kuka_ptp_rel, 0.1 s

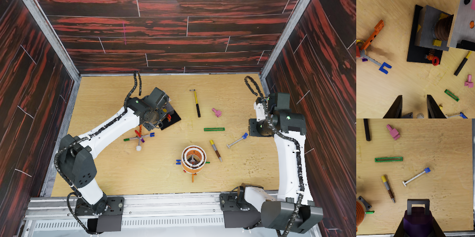R joints -10 66 73 -75 -4 -7, 241 -335 232, 38 0 -93, -4 -100 -2, 27. L joints -40 101 87 -54 -9 -81, 335 64 162, 38 -11 -92, 61 -71 34, 33. Camera -108 -8 936, 50 -3 -86, -3 -100 1

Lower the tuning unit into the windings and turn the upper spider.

R: PTP_REL {A1 -0.04, A2 0.00, A3 0.00, A4 0.00, A5 0.06, A6 0.03}
R: GRIP(0.0)
L: PTP_REL {A1 -0.62, A2 0.26, A3 -0.56, A4 -2.43, A5 -2.71, A6 -1.83}
L: GRIP(34.3)
